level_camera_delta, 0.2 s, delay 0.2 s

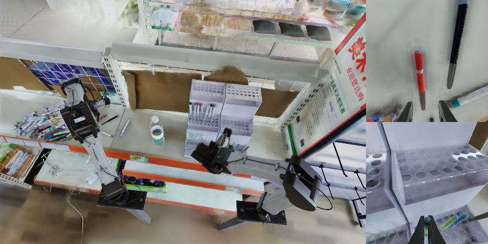R 208 778 405, 40 38 83, 91 -4 -42, 7. L -457 893 585, 6 100 -4, 63 -7 -77, 34. Camera 926, 2 84 54, 100 -2 0

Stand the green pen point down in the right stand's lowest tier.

R501502499499500499493 L496486501502498506501
